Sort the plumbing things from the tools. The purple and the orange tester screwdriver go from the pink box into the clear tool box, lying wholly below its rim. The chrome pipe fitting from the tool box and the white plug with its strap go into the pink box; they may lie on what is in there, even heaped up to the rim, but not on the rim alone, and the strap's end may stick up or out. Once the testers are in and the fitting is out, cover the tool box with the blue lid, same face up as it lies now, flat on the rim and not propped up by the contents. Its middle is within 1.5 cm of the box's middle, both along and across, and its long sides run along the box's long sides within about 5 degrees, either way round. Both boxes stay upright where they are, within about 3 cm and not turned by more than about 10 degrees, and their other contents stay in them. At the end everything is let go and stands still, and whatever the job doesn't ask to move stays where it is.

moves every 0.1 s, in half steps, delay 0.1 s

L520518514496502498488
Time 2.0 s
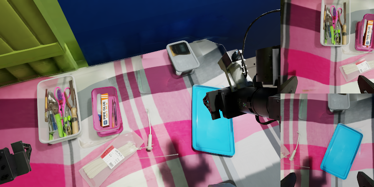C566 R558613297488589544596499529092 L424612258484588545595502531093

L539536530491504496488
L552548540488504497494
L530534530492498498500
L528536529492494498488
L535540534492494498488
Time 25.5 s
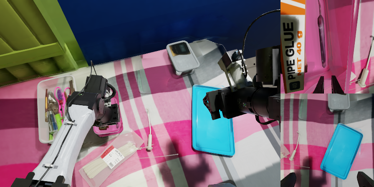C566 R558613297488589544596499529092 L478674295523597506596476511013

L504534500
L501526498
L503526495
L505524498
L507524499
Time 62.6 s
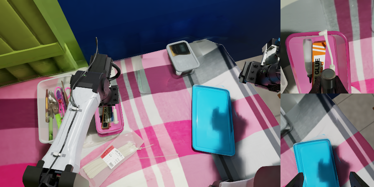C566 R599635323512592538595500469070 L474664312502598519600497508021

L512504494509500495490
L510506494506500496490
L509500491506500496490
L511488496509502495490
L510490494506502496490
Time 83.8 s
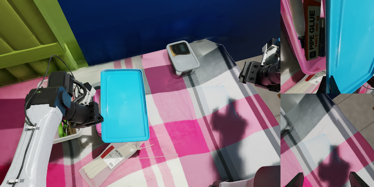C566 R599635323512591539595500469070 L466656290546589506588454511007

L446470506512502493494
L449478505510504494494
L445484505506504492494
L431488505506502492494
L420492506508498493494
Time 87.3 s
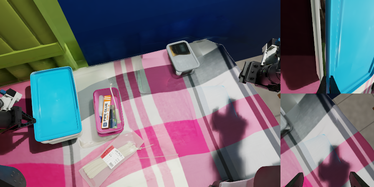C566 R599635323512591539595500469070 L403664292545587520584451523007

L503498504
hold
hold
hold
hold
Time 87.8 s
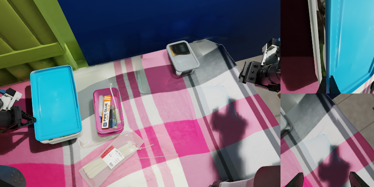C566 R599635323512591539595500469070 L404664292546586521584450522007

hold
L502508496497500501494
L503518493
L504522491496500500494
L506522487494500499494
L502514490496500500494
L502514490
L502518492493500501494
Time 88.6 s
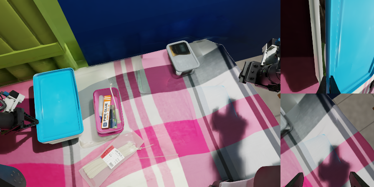C566 R599635323512591539595500469070 L405668291548586519583449523007

L502520492493498501494
L499518493493500501494
L502518492493498501494
L501518494493498501494
L502514492493498501494
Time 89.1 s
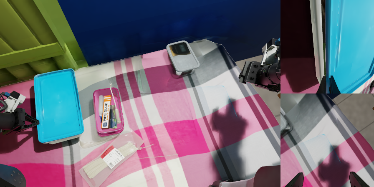C566 R599635323512591539595500469070 L405669291548586518583449523007

L502514492493500501494
L502514492493500501494
L501512494493500501494
L500510496
L502508496
hold
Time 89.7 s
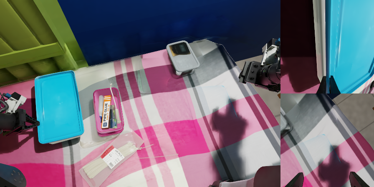C566 R599635323512591539595500469070 L404670290548586516583450525007

hold
hold
hold
L498500499500500500515
L498500499500500500515
L498500499502500501512
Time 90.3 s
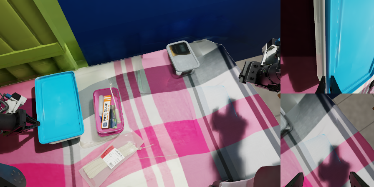C566 R599635323512591539595500469070 L405670290548586516582450526020

hold
hold
L499494502
L488470501506502505500
L477446498511502510500
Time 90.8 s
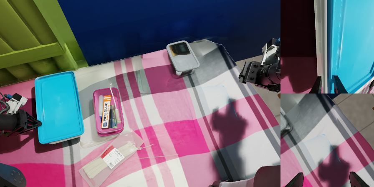C566 R599635323512591539595500469070 L405671290548586516582449526020

L469418485517500515517
L467402471521500517517
L477382447521498517540
L490368429521500517533
L499402446515502511516
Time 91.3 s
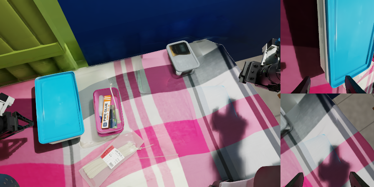C566 R599635323512591539595500469070 L400657283542588524586453522069

L500442471509502509500
L502478490
L505488494
L504486495
L504486495
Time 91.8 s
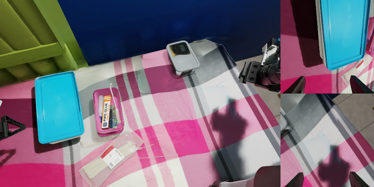C566 R599635323512591539595500469070 L399651280539588526587455520069

L504486495
L504486495
L504486497
L503488499
L500494500
hold
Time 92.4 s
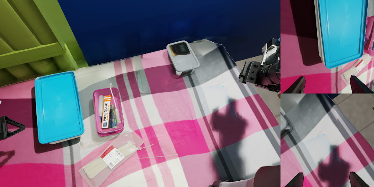C566 R599635323512591539595500469070 L400649280539588527587455520069

hold
hold
hold
hold
hold
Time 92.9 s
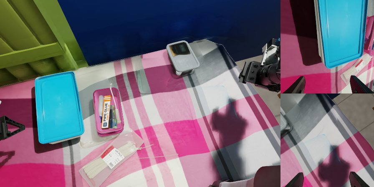C566 R599635323512591539595500469070 L400649280539588527587455520069

hold
hold
hold
hold
hold
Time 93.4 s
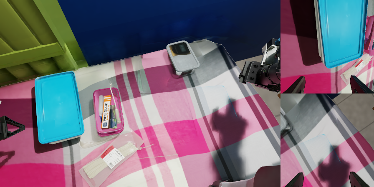C566 R599635323512591539595500469070 L400649280539588527587455520069

hold
hold
hold
hold
hold
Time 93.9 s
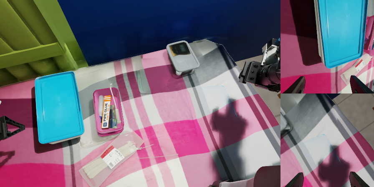C566 R599635323512591539595500469070 L400649280539588527587455520069

done
